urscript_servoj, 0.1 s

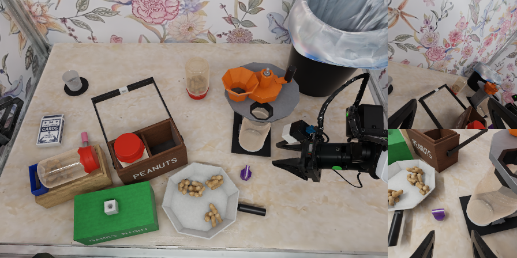R joints -4 84 45 -30 -55 -65, 287 -187 111, 26 80 -54, 95 -31 0, 47. L joints 43 80 32 61 74 -46, 323 392 261, 86 -51 7, -46 -70 55, 92. Camera 3 -1 710, 51 3 -86, 3 -100 -2
servoj([-0.0745, 1.4670, 0.7775, -0.5247, -0.9556, -1.1377]) # right
rq_move(128) # right
servoj([0.7543, 1.4024, 0.5512, 1.0628, 1.2907, -0.7966]) # left
rq_move(8) # left

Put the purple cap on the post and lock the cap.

servoj([-0.0365, 1.5274, 0.6882, -0.3985, -0.9915, -1.1706]) # right
rq_move(127) # right
rq_move(10) # left
